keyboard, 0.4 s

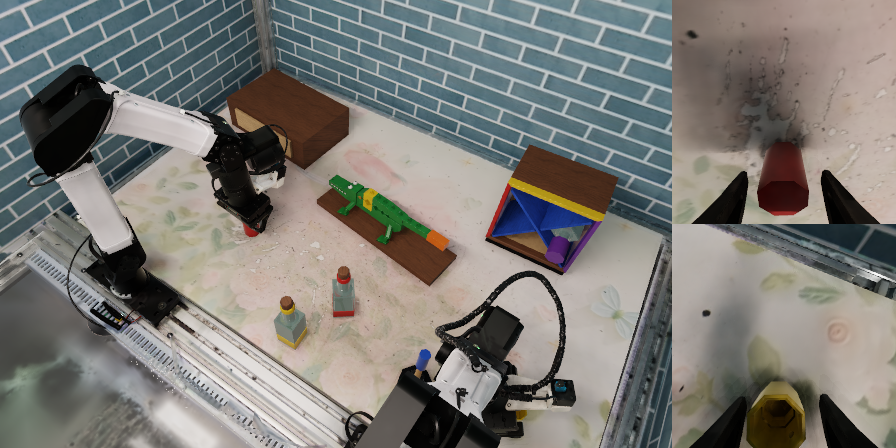R 286 792 230, 58 81 -8, -13 -1 -99, 58. L -185 781 625, 6 100 7, 77 0 -64, 59. Camera 817, 0 78 62, 100 0 0

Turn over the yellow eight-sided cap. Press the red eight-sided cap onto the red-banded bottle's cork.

R> d1
